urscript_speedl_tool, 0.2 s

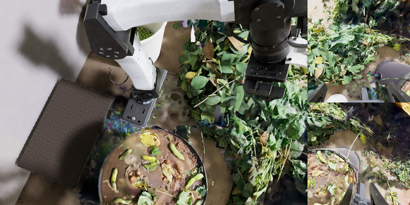R 81 495 -172, 33 94 7, 7 5 -100, 26. L 238 468 186, 42 89 -16, -36 0 -93, 95. Camera 962, -1 96 27, 100 1 0

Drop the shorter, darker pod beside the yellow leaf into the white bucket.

speedl(in_tool([-0.066, -0.258, 0.070, 0.17, -0.35, -0.56]), a=5) # right
rq_move(186) # right
speedl(in_tool([0.000, 0.000, 0.000, 0.00, 0.00, 0.00]), a=5) # left
rq_move(0) # left
